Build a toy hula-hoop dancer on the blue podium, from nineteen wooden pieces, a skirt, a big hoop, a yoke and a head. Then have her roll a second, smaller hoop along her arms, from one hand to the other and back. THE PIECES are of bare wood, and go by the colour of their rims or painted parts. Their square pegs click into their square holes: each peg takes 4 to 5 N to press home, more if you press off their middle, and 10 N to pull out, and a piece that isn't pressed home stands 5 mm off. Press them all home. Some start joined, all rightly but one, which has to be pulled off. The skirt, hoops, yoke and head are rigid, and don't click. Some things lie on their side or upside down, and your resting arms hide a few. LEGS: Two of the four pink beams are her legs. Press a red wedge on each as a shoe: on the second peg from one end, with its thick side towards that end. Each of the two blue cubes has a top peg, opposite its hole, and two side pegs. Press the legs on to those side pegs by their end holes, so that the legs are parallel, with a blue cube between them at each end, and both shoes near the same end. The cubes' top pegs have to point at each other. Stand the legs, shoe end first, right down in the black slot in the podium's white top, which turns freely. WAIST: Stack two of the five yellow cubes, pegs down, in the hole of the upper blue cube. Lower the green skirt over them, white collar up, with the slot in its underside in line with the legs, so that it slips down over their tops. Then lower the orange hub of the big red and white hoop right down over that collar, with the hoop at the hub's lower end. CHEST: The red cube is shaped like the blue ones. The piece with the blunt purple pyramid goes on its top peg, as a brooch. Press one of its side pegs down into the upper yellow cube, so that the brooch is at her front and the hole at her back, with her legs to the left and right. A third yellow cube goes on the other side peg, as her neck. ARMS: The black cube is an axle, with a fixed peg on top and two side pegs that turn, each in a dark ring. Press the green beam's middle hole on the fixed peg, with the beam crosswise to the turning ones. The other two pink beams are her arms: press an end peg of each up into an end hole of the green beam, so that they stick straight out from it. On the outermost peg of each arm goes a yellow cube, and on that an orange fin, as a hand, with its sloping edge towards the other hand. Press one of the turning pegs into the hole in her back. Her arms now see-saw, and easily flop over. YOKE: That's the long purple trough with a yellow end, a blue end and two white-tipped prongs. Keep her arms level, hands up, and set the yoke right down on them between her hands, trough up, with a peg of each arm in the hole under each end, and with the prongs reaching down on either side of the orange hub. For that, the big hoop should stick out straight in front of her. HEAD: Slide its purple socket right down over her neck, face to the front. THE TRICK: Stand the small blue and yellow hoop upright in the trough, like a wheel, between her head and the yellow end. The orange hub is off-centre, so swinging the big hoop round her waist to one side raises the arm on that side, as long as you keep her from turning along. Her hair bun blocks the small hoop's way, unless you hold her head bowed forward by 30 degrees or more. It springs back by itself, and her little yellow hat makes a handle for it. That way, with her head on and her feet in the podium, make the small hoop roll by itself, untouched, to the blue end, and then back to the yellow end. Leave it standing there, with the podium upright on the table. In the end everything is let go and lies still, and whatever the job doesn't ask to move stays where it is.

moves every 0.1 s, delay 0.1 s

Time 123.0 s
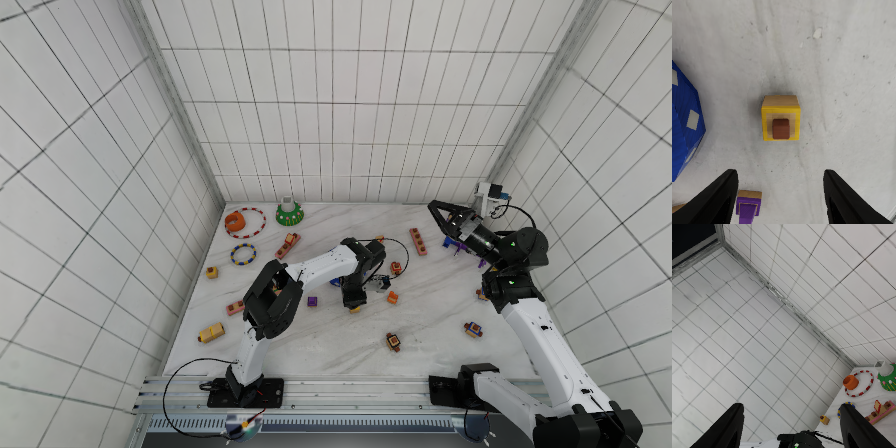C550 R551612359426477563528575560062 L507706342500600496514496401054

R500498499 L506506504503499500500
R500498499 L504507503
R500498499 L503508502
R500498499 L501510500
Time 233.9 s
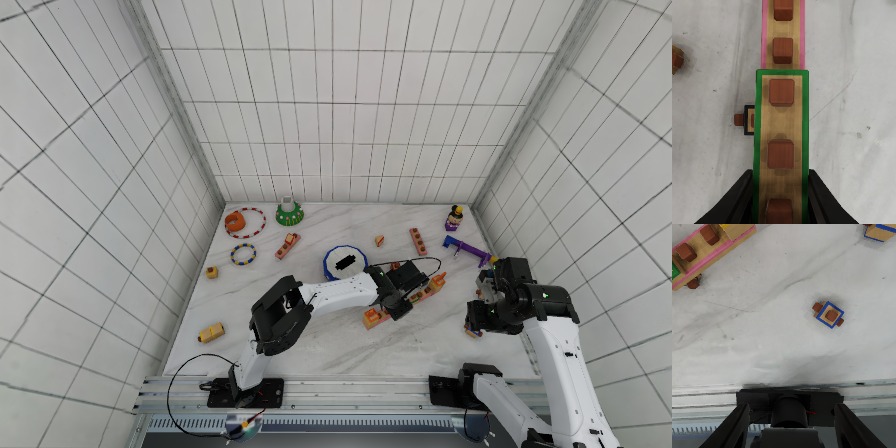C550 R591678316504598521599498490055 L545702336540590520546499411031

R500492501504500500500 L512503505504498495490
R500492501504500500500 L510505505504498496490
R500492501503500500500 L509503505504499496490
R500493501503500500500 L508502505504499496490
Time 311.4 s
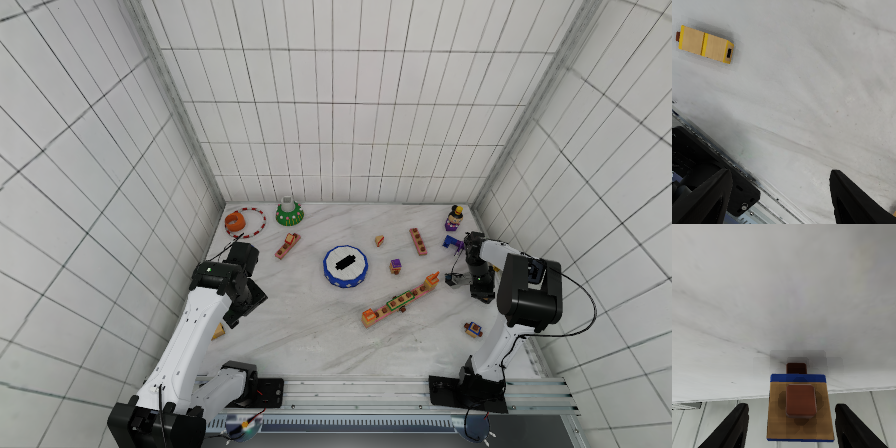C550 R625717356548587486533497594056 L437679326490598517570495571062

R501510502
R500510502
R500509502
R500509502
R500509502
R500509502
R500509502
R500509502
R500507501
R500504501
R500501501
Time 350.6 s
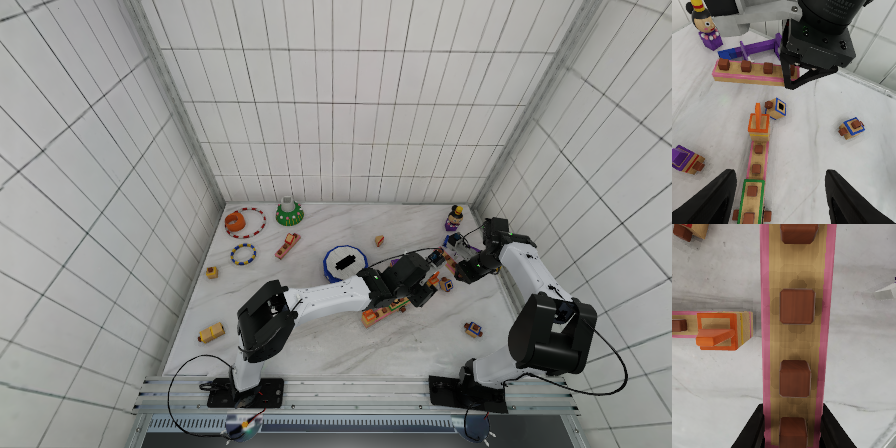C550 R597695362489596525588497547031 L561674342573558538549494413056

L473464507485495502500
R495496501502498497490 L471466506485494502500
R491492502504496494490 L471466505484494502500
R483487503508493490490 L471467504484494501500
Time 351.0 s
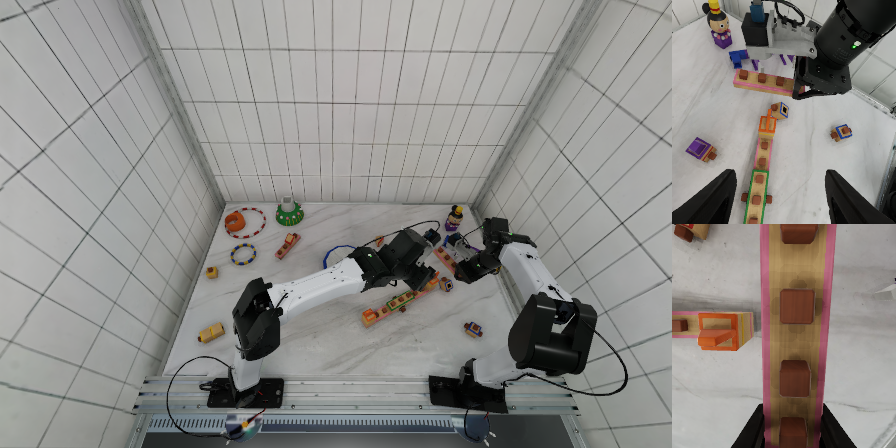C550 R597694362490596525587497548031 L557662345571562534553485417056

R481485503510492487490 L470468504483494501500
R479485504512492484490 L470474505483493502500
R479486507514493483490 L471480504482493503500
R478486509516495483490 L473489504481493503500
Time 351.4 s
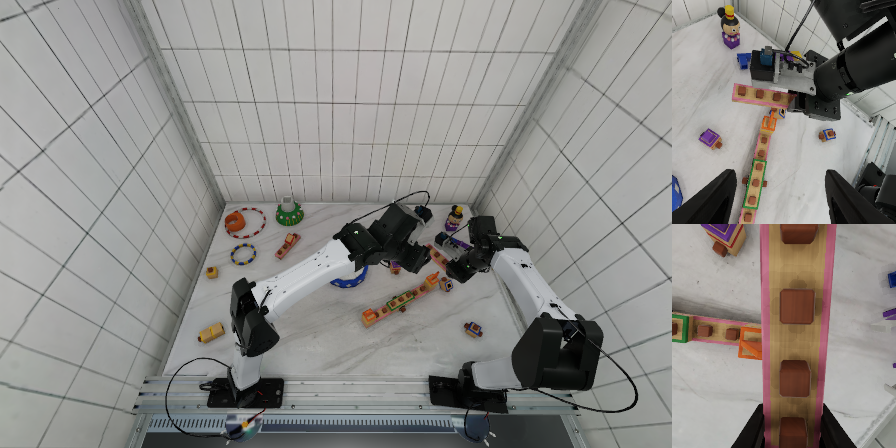C550 R587687362496594535579482559031 L550646348571563531557474422056

R478485511518496484490 L473499504480493505500
R478483513520497485490 L469505504478493505500
R477482514522498486490 L466503503477492504500
R475481515524499488490 L461503501475491503500
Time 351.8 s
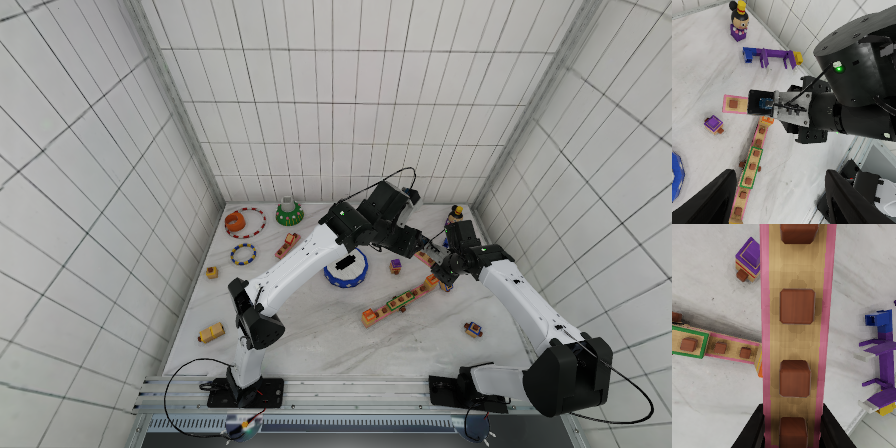C550 R575682362502587549566462565031 L543638350570566527562463430056

R473479515526499489490 L458503499473490501500
R472477515528500492490 L458507497471489501500
R471475516529501494490 L458509497470489500500
R470473515530502497490 L460504496472488498500
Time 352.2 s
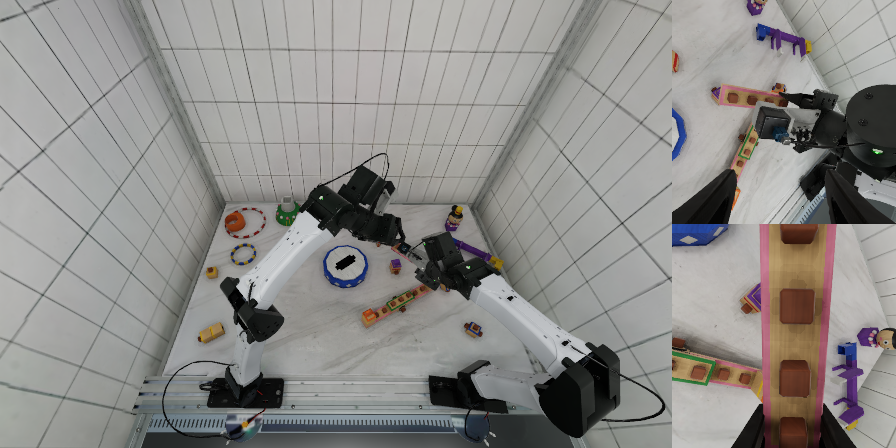C550 R563678362504575566554443562031 L531636353568571519568450447056

R469472515530503499490 L462502496472488496500
R469472513530504502490 L464500496473488495500
R470471512529504505490 L465499496473488494500
R472472510528505507490 L468500498473488494500
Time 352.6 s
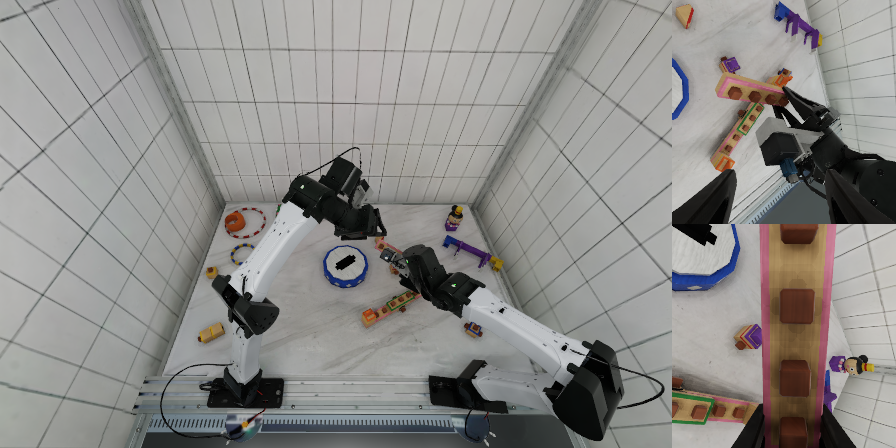C550 R550674362500558581547428551031 L520637356568572511572437470056

R474471509527505509490 L470502500473488494500
R475472508525505511490 L474506502474488494500
R476474507523505511490 L478509505475489494500
R477477506521505512490 L484516505478491494500
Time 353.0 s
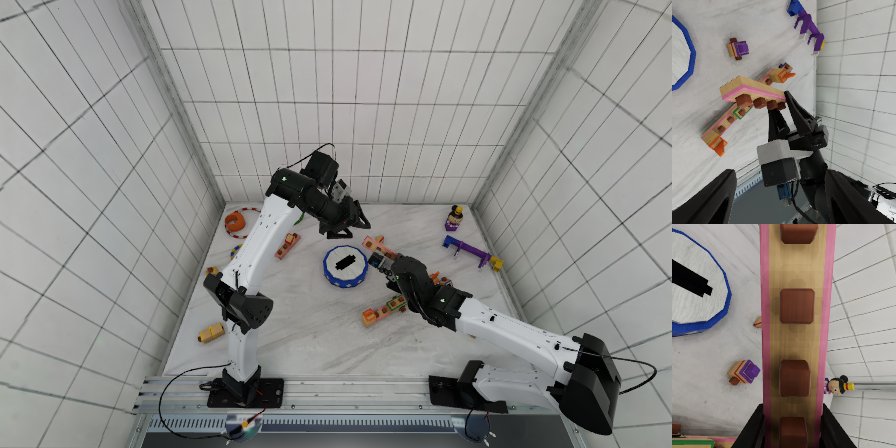C550 R541670361496543590549422539031 L512636359571570506570430490056

R477481504519505511490 L488520505481493495500
R486485505515506509490 L494517502486495497500
R488486504514506510490 L499509499492497496500
R490487504513506510490 L503507497495498496500
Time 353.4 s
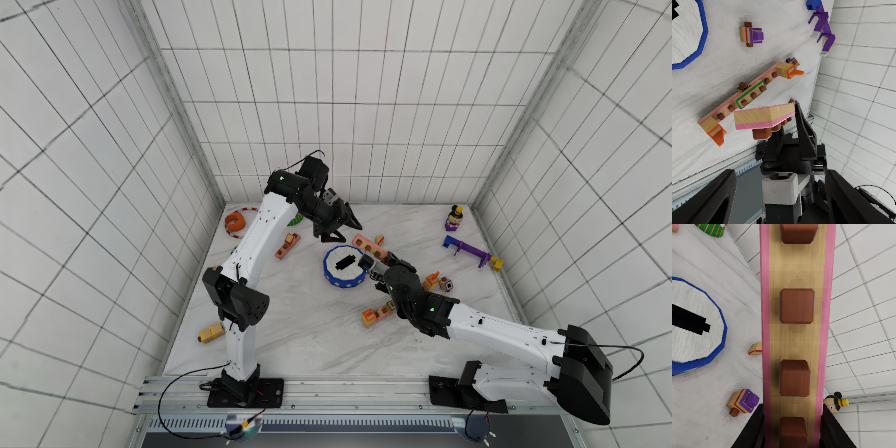C550 R533666360491528596554421528031 L508643363573569499568428510056

R490490502511505509490 L502509496495499497500
R491493502509505508490 L503506497497499497500
R494493502508505508490 L504502496499499497500
R496495502507505507490 L504502495499499497500
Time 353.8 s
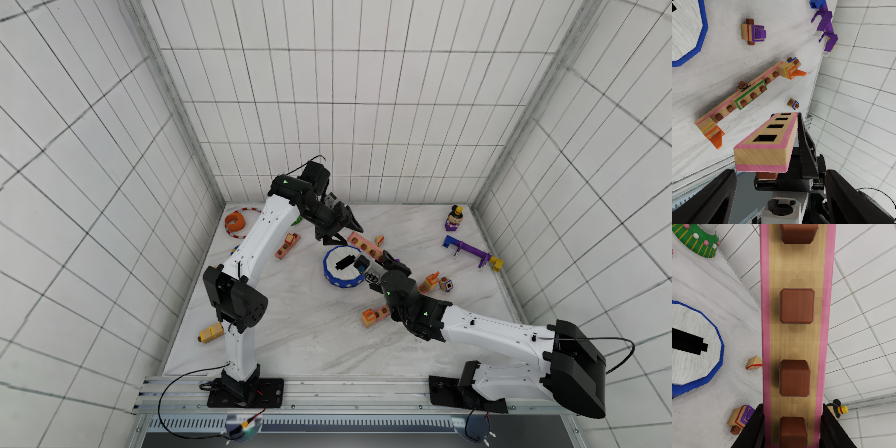C550 R529664360490520597559422522031 L509647363573568497568428513056

R497497501507505507490 L504501495
R498498501506505506490 L504500495
R498499501505504506490 L504500494
R498498501505504506490 L504501494
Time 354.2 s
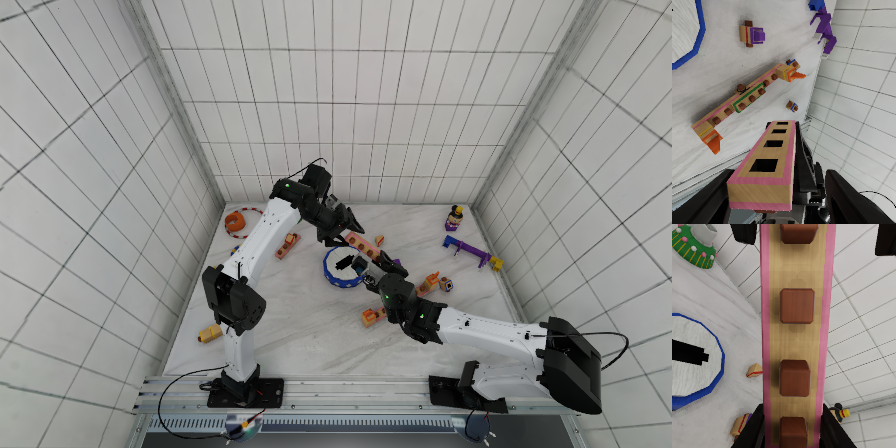C550 R527664359489517598561423520031 L510649364574567498567427513056

R500499502504505505490 L503500493
R501499502504505504490 L501499493
R502500502503505503490 L499498494
R503499502503504503490 L498497494
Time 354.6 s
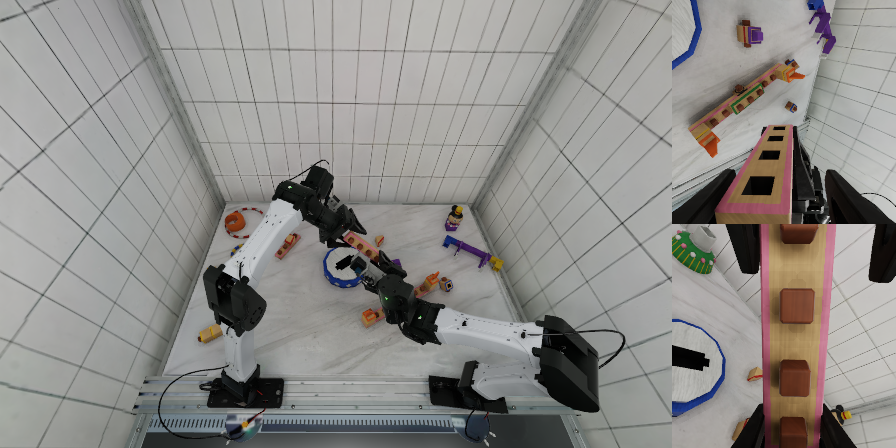C550 R526663359489515598563424518031 L511650364575567498566426513056

R502500502503504503490 L498497494
R502501502503504503490 L498497493
R502501502502504503490 L498497494
R503501502502504503490 L498497493
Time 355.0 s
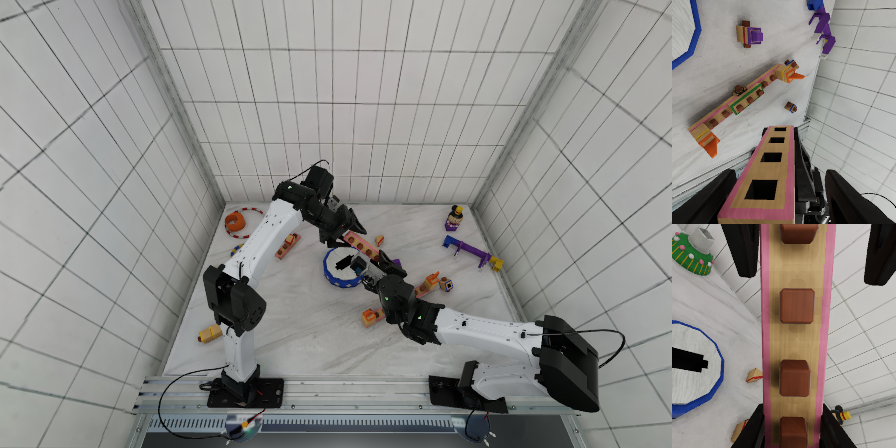C550 R526663359489514598563424518031 L511650364575567498566426513056

R503501502502504503490 L498497493
R503502501502504503490 L498497493
R503501501502504503490 L498497493
R503501502502504503490 L498497493
R503501502502504503490 L498498494
R503501502502504503490 L499499496
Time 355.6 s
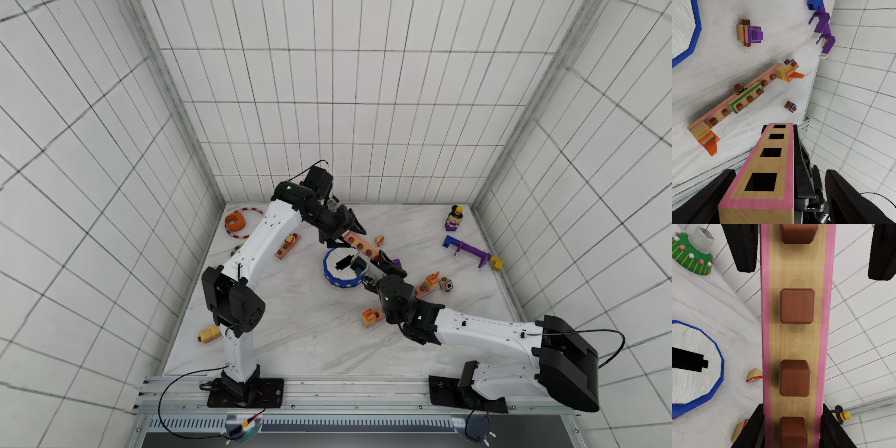C550 R526663359489514598563424518031 L511649363575567499566426514056

R503501502502504503490 L500501498
R503501502502504503490
R503501502502504503490 L500502499
R502501501502504503490
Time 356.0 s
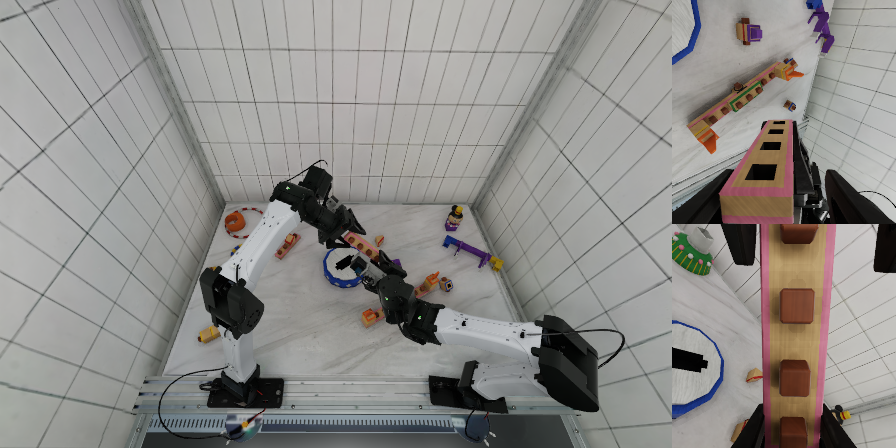C550 R526663359489514599563424517031 L511649363575566499566426514056

R501500501501503503490 L500502499
R501499500501502502490
R500498500
hold
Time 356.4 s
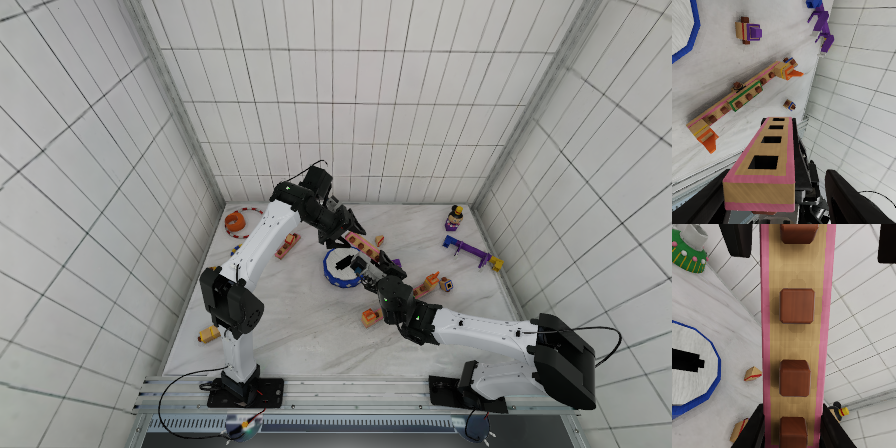C550 R527664360492513599564424515031 L511649362575566498566426514056

hold
hold
hold
L502506498499499499500
L504510497499498497500
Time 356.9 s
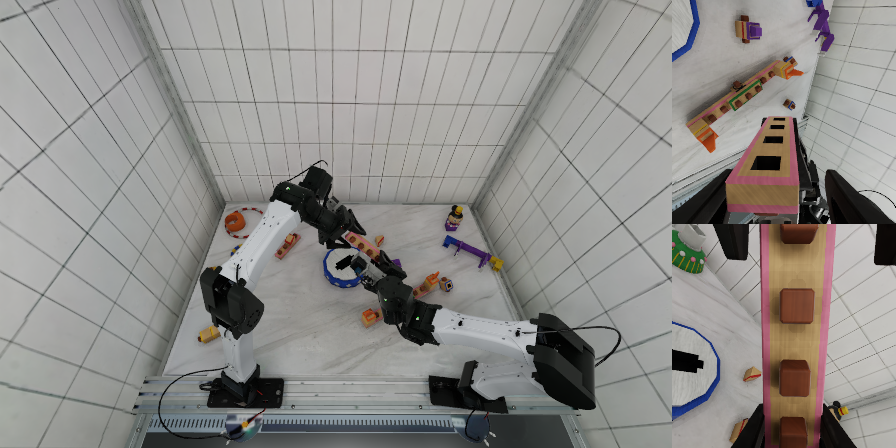C550 R527663360492512599564425514031 L511649362575566498565426514056

L508511498500498497500
L513505501503499497500
L516499504505500497500
L513500504504500498500
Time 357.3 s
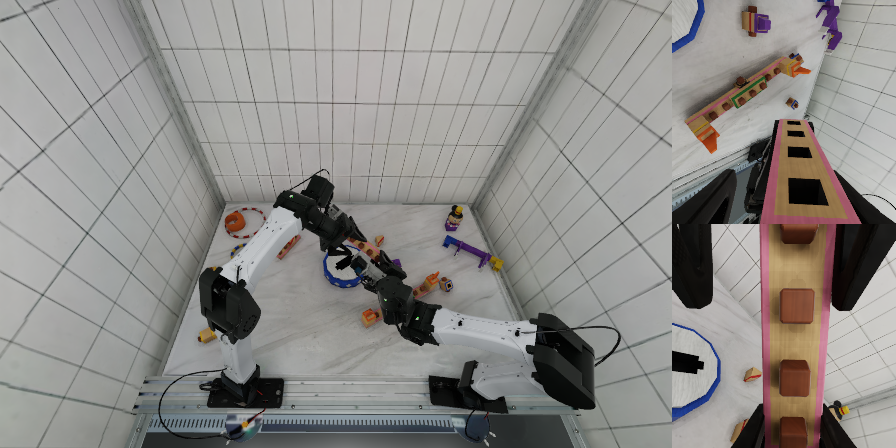C550 R527663360492512599565425514031 L513654360576565496565426518056

L508500505503499499500
L507502505503499499500
L507503505
L508505504
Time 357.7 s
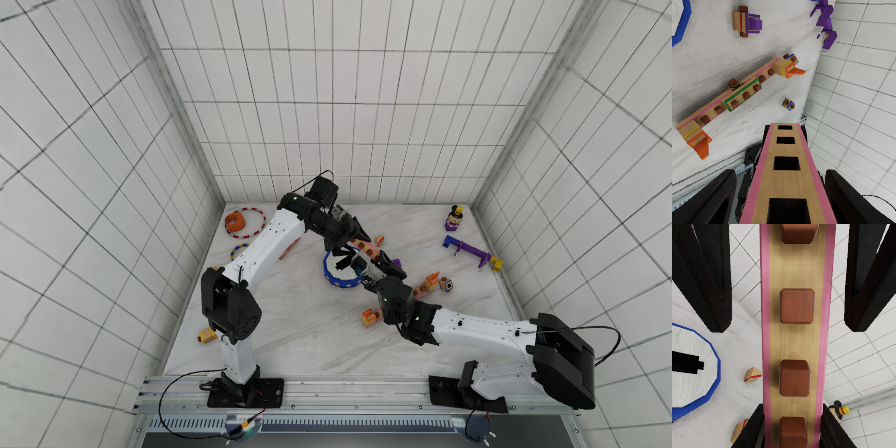C550 R527663360492512599565425514031 L515655361577564497564425517056

L509504504
L507503504
L504502505
L502502505
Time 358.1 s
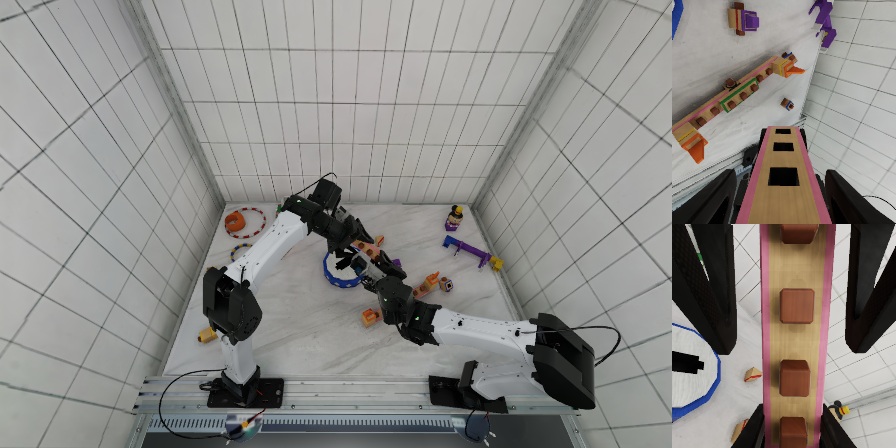C550 R527663360492512599565425514031 L517656360577563497563424517056

L501502505
L501502505
L501501505
L501501505
L500501504
L501501504
L501501504
L500502505
L500502505
L501502504
L501501504
L500501505502499501460
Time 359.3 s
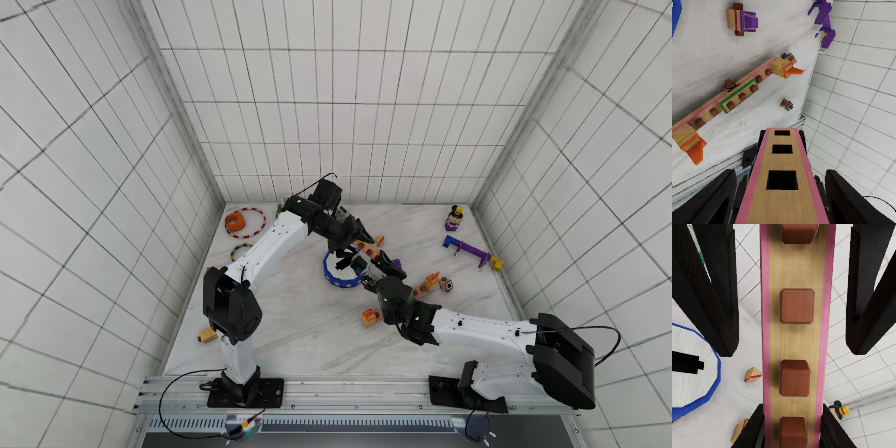C550 R527663360492512599565425514031 L517656360577563497563424517056

L500501504502499501460
L501501504503499501463
L500501504502499501470
L500501504502499501470
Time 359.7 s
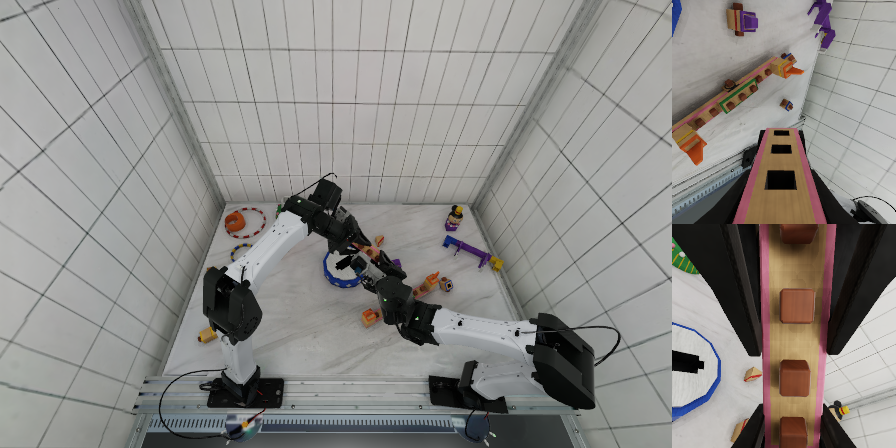C550 R527664360492512599565425514031 L517656360577563497563424517031

L500501504502499501470
L500501504
L500501504
L500501504
L500501504
L500501504
L500501504
L501500504
L501500503
L501500503
R501499501500500501514 L501501503
R502499501500500501513 L501500503
R502499501500500501512 L501500503
R502502501 L501500500
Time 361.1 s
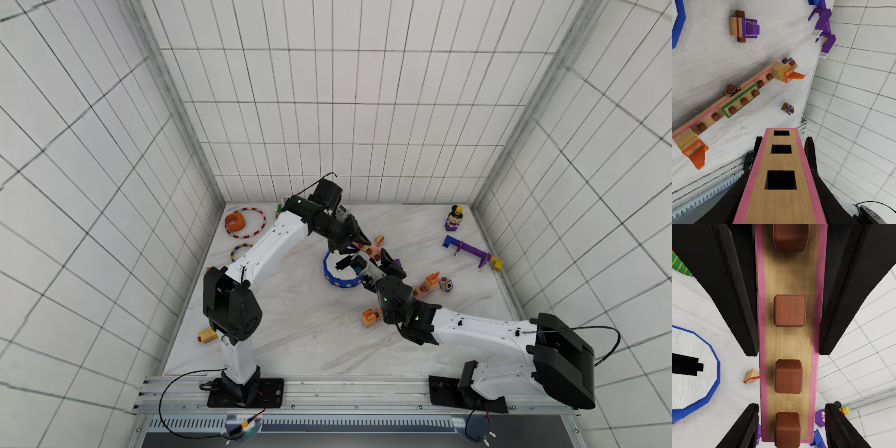C550 R526663360492511599566426514043 L517656362577564499564424516031

R503504500 L501499498
R503504500 L501499497
R503504500 L501499497
R503504500 L501499497
R503504500 L501499497
R503504500 L501499497
R502504500 L501499497
R501504499 L501499497
R501504499 L501499497
R502504499 L501499497
R502504500 L501499497
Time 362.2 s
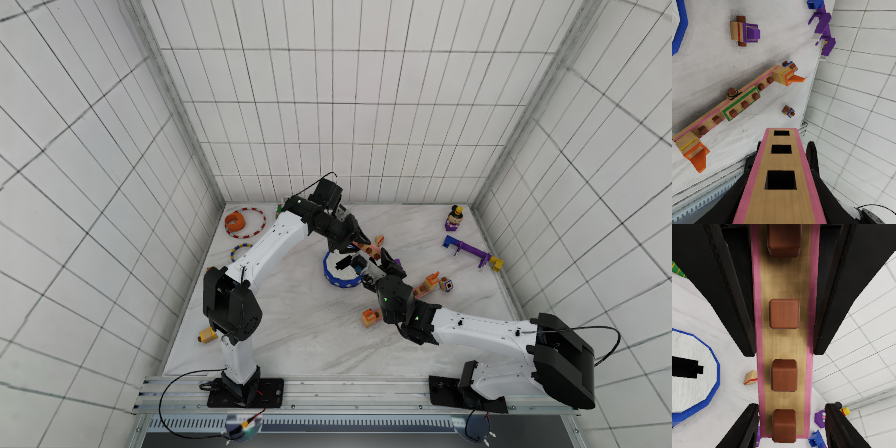C550 R526662360492511599566426513043 L517656362576564500564424515031

R502504499 L501500498
R502504499
R502504499
R502504499
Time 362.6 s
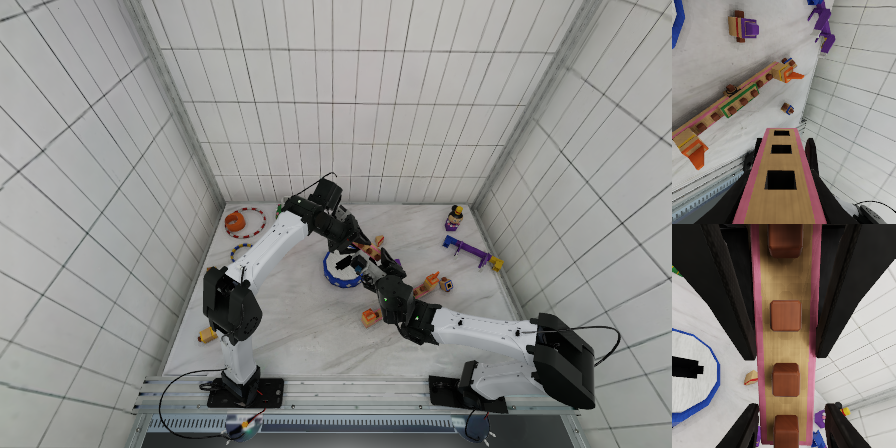C550 R526662360492511599566426514043 L517656361577564499563424516031

R502504500
R502504500499500498520
R502504499499500498520
R502503493499500498511
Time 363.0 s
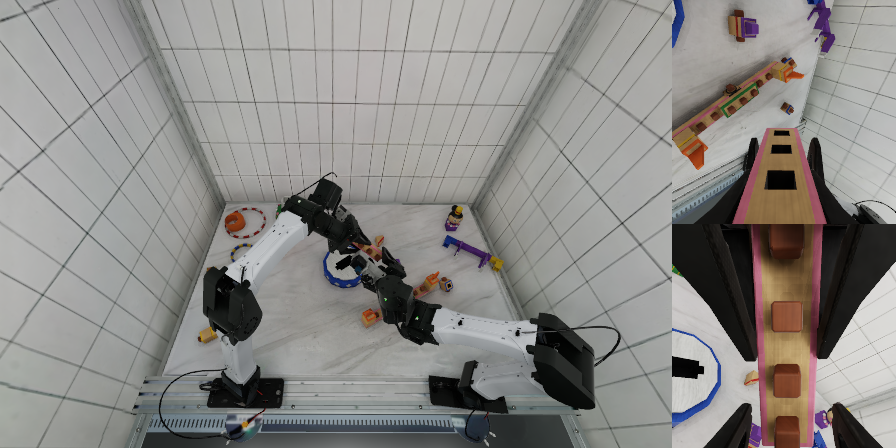C550 R526662360492511599566426514057 L517656361577564499563424516031

R502503487
R504501481
R506501475
R511502478498502496482
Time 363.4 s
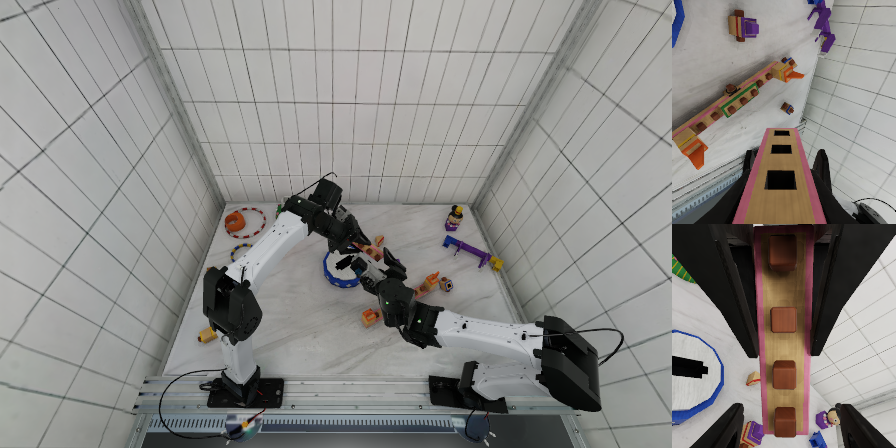C550 R525660356490511599567427515062 L517656361577564499563424516031

R516503483496503494482
R521505493494504492490
R524506499492504490500
R527507504491504489500
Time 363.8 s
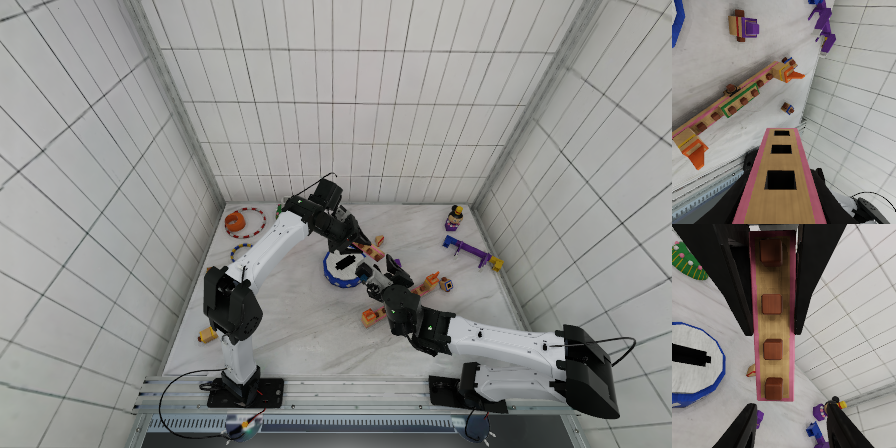C550 R529659352491513599566426516045 L517656362577564499563424516031

R528506507489503489500
R530510508487502489500
R530514507485501489500
R533519506482501490500
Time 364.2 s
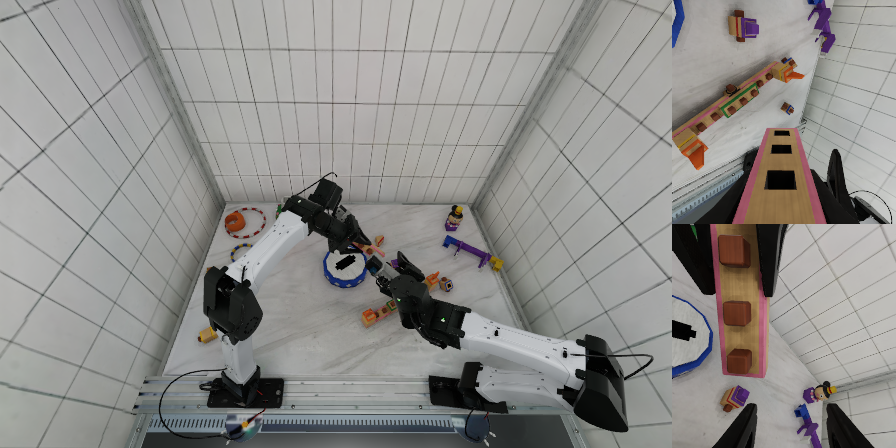C550 R538659354497523597561423520045 L517656362577564499563424516031

R535522505480500490500
R537525504478500492500
R538527502476500494500
R537530500475500497500
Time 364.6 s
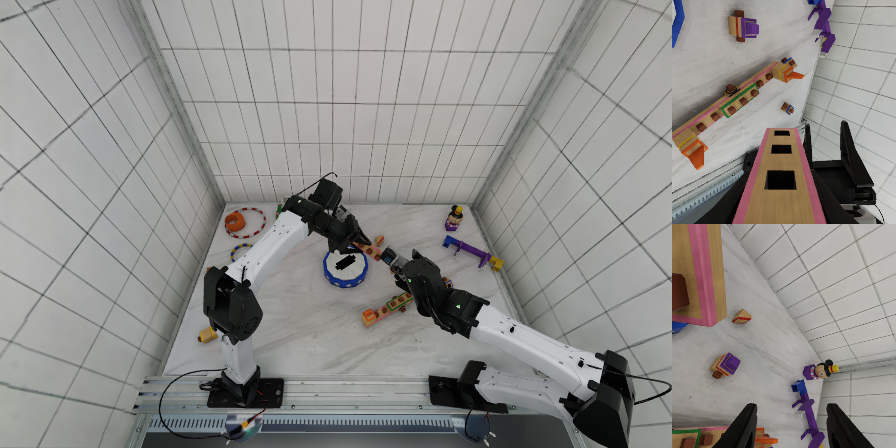C550 R548662358502536593557423529045 L517656362577564499563424516031

R536531498475499499500
R533531496476499502500
R531530495476499504500
R527529494478498506500
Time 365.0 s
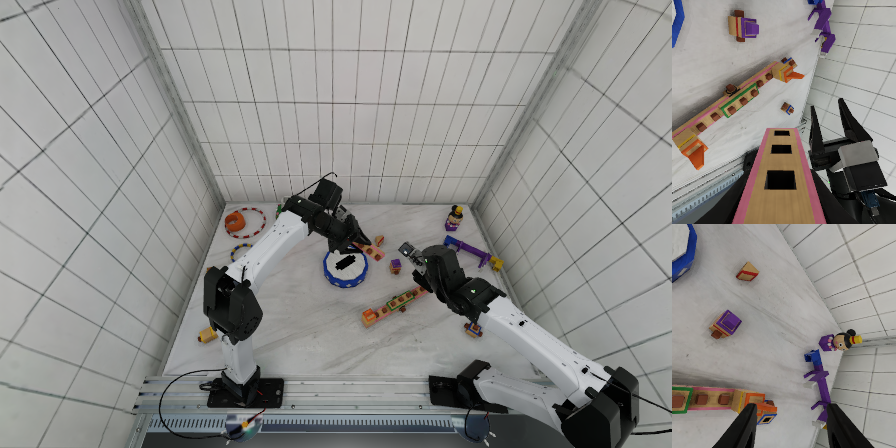C550 R563669360508556583560431541045 L517656362577564499563424516031

R525530495479498507500
R523533494479498508500
R522533494479498510500
R522532494481499512500
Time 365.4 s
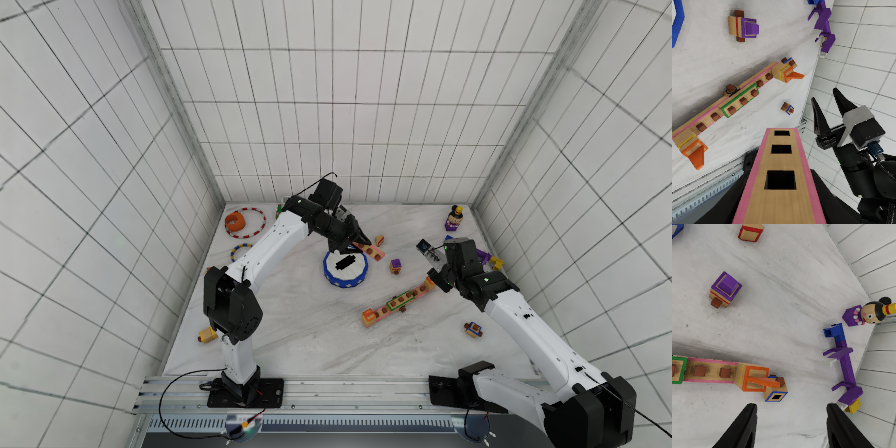C550 R576678361507572569569447549045 L517656362577564499563424516031

R521531494482499514500
R519533494484499516500
R518534494485500518500
R518536495487500520500
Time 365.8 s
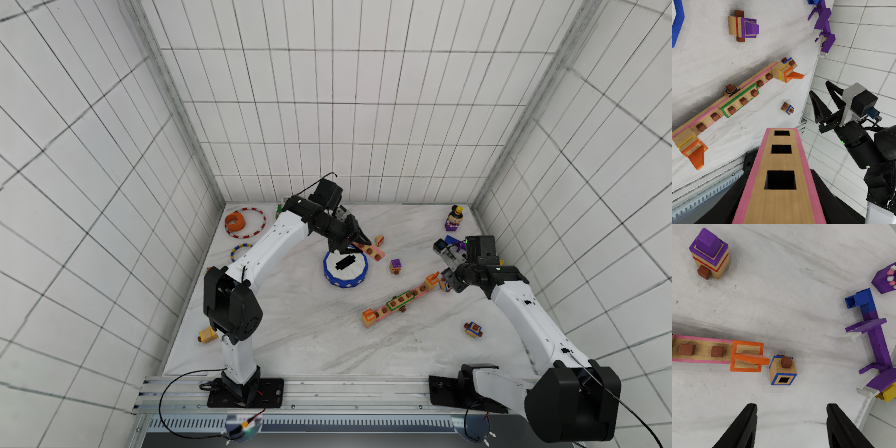C550 R588687361501582557580465549045 L517656362577564499563424516031

R516538494488501520500
R506530494491498516500
R500529495494497514500
R498527497496497512500
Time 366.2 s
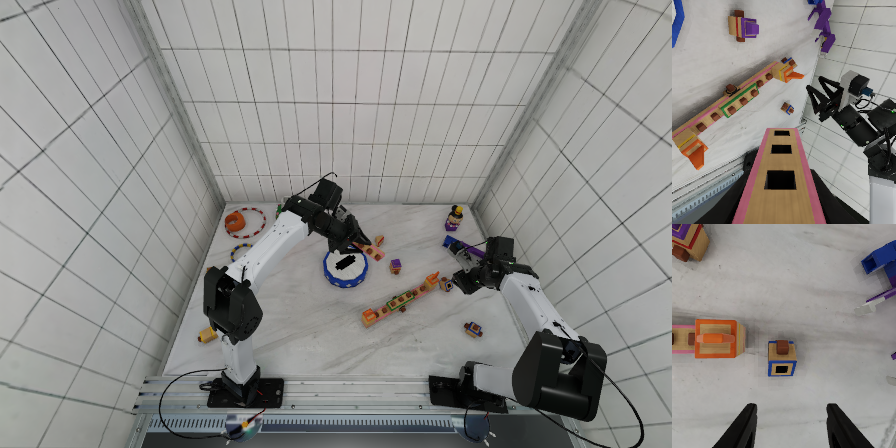C550 R596696360491587549588484545045 L518656362577564499563424516031

R500530497496498512500
R501525497496499509500
R497522498497498508500
R494519499498497506500
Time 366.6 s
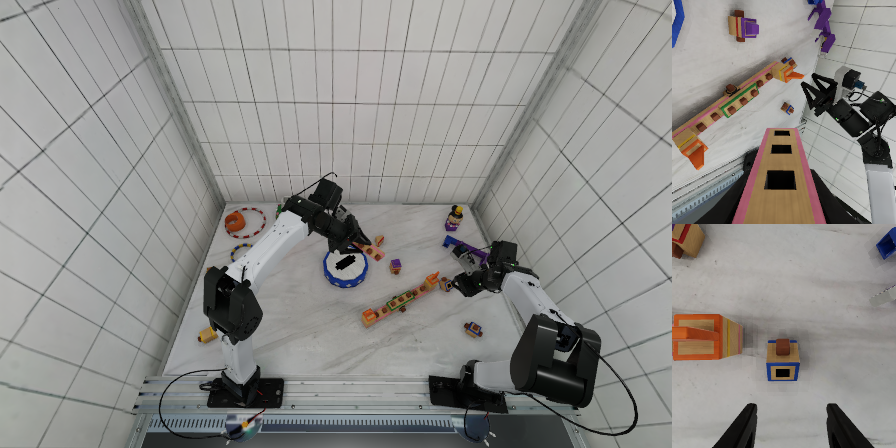C550 R598702361484587547590492544045 L518656362577564499563424516031

R494520498497497505500
R494520496497497505500
R495518496497498505500
R494518496497498504500
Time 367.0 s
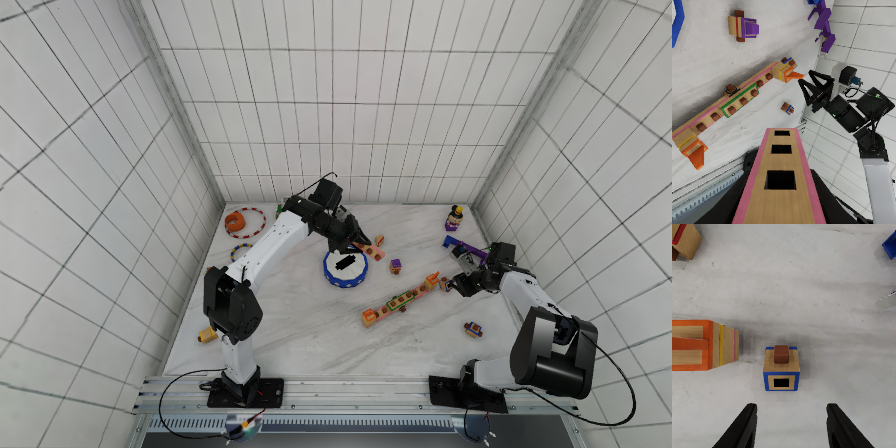C550 R598705362482586548590494544045 L518656362577564499563424516031

R493518496496498504500
R492517496496497503500
R492514495496497503500
R493512493496498503500
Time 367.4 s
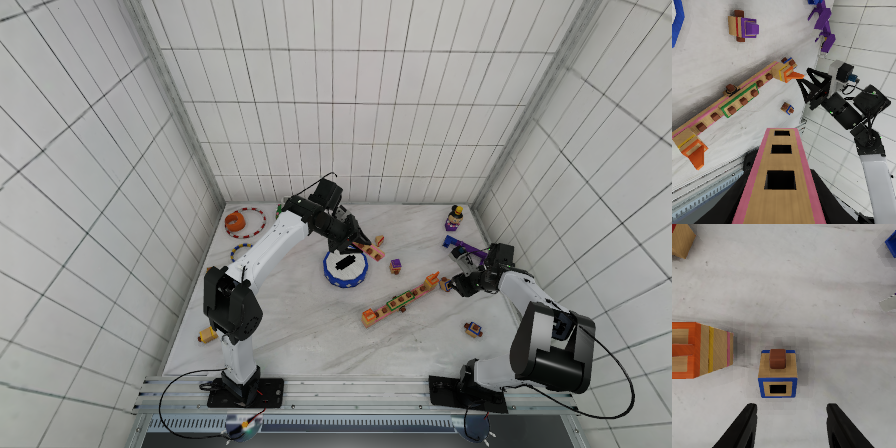C550 R599707363482586548590495544045 L518656362577564499563424516031

R493511492496498503500
R492512491496498504500
R492512491496498504500
R492512491496498504500
